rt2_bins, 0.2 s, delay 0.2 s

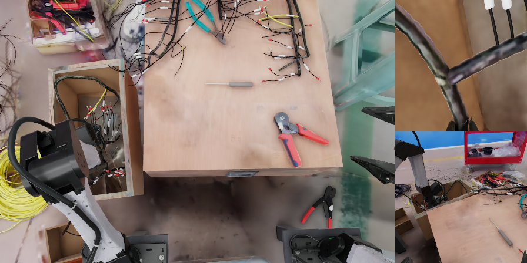R 255 -199 639, 40 88 -27, 91 -41 -1, 91. L 288 466 134, 10 50 -86, -13 -85 -51, 11. Camera 157 137 1096, 23 -7 -97, -3 -100 7

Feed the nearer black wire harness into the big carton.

0 128 128 128 128 128 128 0 129 132 124 132 126 123 255
